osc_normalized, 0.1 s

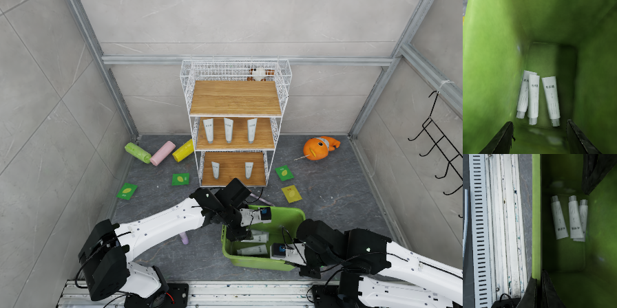R 70 -104 160, 11 50 -86, 99 -8 8, 3. L 170 5 151, 3 -53 -85, -100 -3 -2, 54. Camera -129 59 883, 65 1 -76, 1 -100 0

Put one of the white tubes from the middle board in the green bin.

[0.000, 0.000, 0.000, 0.000, 0.000, 0.000, 1.00, 0.026, 0.017, 0.060, -0.062, -0.053, 0.072, -0.25]
